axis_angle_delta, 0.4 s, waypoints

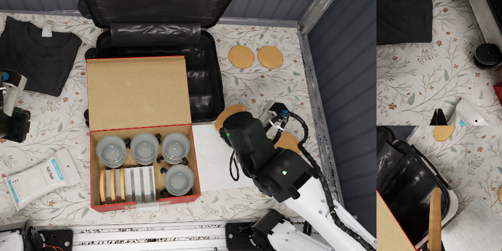R 265 -204 216, 74 -3 -67, -50 -68 -53, 7. L 292 306 182, 54 -15 -83, -26 -97 1, 0. Camera 1 7 886, 35 -13 -93, -4 -99 12

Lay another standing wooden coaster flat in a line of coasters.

right position: 10.4 -11.1 -5.7; rotation: 0.67 -0.39 -0.62 30.7; gripper: 0.0
left position: 0.0 0.0 0.0; rotation: 0.30 -0.95 -0.02 0.1
